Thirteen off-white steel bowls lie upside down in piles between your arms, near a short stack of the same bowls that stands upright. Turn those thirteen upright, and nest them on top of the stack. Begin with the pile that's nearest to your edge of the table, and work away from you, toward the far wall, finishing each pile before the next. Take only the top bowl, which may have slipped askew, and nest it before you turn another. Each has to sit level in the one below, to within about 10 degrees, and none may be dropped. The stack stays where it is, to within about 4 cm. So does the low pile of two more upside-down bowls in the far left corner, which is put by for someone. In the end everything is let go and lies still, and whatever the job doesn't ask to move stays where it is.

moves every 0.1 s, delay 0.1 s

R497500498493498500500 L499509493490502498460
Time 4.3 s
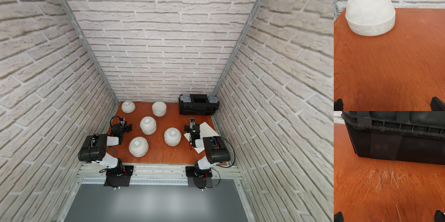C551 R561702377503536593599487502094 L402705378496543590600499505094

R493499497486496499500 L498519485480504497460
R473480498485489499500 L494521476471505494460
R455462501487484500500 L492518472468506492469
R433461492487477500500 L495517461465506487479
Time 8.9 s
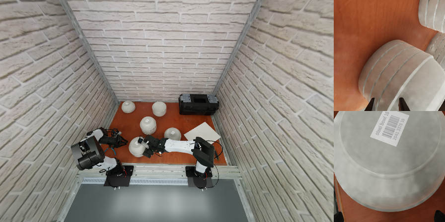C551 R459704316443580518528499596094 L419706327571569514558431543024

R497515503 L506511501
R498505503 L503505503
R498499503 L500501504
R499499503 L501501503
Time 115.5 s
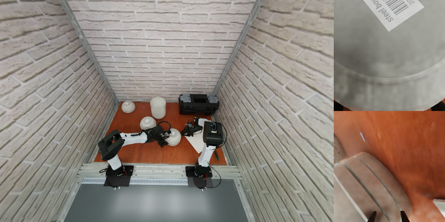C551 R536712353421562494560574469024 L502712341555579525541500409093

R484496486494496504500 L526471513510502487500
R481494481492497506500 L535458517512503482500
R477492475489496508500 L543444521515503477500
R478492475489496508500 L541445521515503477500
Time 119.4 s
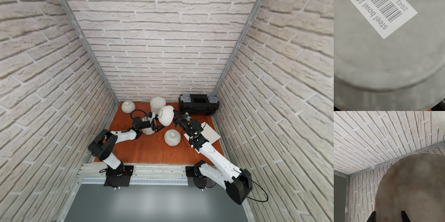C551 R511627355440486579461591486025 L498655353598487515514489402093

R479606497469492482500 L497414488532500479500
R479606497469492482500 L497414488532500479500
R479606497469492482500 L497415488532500479500
R479607497468492481500 L497415488532500480500
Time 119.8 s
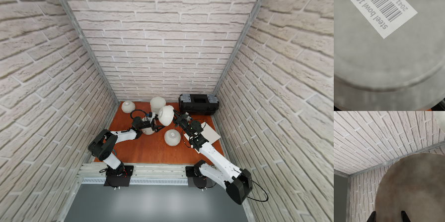C551 R511627355440485579461591487025 L498655353598487515513489401093

R479607497468492481500 L496415488532500480500
R479607497468492481500 L496415488532499480500
R480604498468492481475 L497415488532499480500
R481602498467491481475 L497416488532500480500
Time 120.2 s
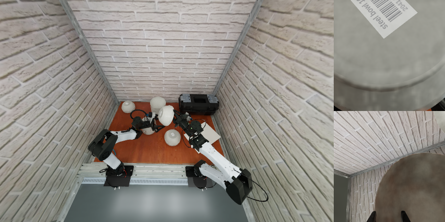C551 R512626355442484580460591489013 L498655353598487513512488401094

R479605498466490481487 L496414490533498479500
R478608497465489481494 L493415494533496479500
R482582501473492486494 L494436498526496483500
R487557505481495491494 L494456501520497488500
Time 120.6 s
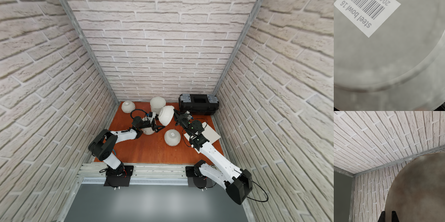C551 R512623356443482580459591491006 L499653352598486511510489401094

R493529503491498495494 L491478504514497492500
R499501502501500499494 L489501507508497497500
R488494509508496486494 L466498512507486496500
R476492518514493473495 L443495520505475496500
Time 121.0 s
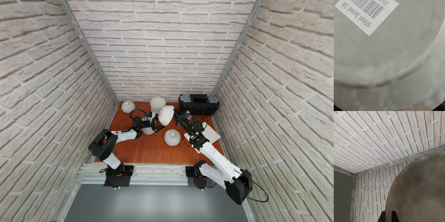C551 R512623356442483579462592491006 L497653352598484512511492401094

R467489524522490462495 L415490522504452497500
R465483524529488459496 L401486516504436498500
R467480523534487458496 L404503501503434501500
R468483524536487458496 L408524498499436504500
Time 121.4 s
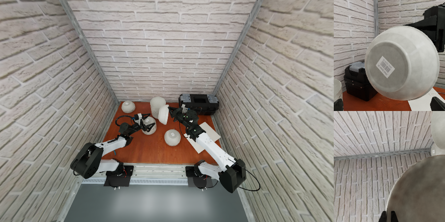C551 R500626366428502570504600502005 L468643352577472557560499420093

R470492524536487457496 L434546502493451506500
R471499526535487456496 L457556502489466508500
R473506528535488455496 L478546506490481507500
R474510530535487455496 L489537508490489507500
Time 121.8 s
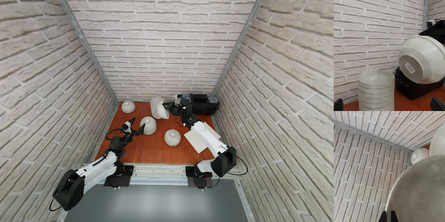C551 R491628374422519560544585530005 L451650349548472583586499450093

R478515531534487455496 L496526507493495505500
R477518530534485455496 L500521504494498505500
R478521531533485455496 L503519503494500504500
R481523533533485455496 L504519502494501504500
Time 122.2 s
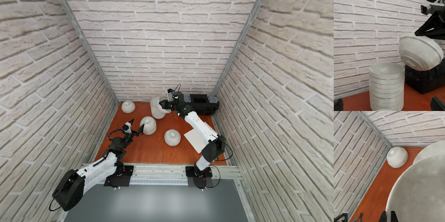C551 R484636382426539554567548557005 L449652351544474586589500455093

R482522536530486460496 L504518502495501504500
R482521538527488465496 L503514501496501503500
R480514536521492477496 L503508500498501502500
R477507533517495487496 L502503500
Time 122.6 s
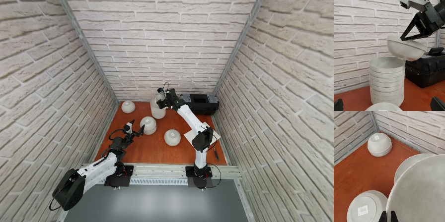C551 R479645391434554552567510574005 L450656351545479587589500455093

R483499523513498494496
R488492517511500498496 L500498499
R493488512510501501496 L500498500
R494484513510501502496 L500498500
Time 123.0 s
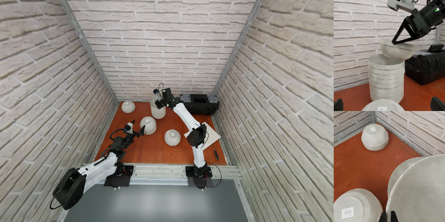C551 R476648394436558551564503577005 L450657351545480587589501454093

R493485513509502503496 L500498500
R493485513509502503496 L500498499
R493486513508502503496 L500498499
R493489511507501503496 L500498500
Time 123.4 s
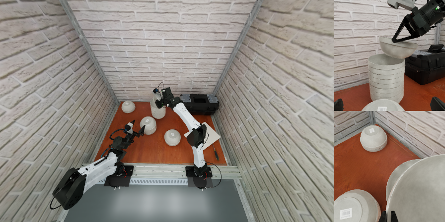C551 R476647395437557553565500576005 L450657351545480587589501454093

R494491509506501503496 L500498500
R497493506504500503496 L500498500
R498494504503500502496 L500498500
R499498502 L500498500
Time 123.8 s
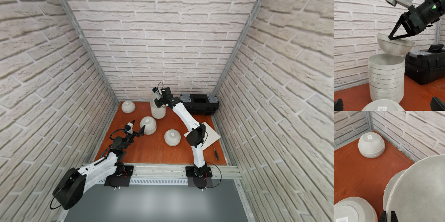C551 R474644397436552556565498576005 L450657351545480587589501454093

L500498500
R501502499
R501503499
R501503499
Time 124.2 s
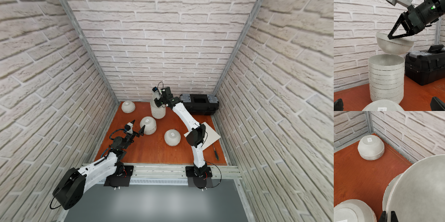C551 R474644398436551557565497576005 L450657351545480587589501454093

R501503499
R501503499
R501503499
R501502499
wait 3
